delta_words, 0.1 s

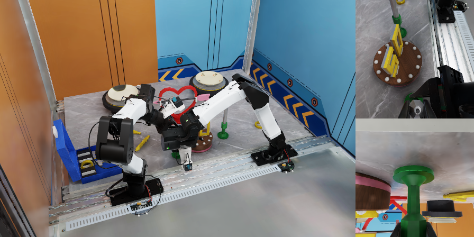R 0 853 953, -23 71 66, -95 0 -33, 26. L -4 765 952, 74 64 24, 31 -1 -95, 16. Camera 920, 0 60 80, 100 0 0

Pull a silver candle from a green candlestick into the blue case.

R tipaway 0 close 26 L left 1 up 5 away 5 tipaway 1 ccw 1 close 16
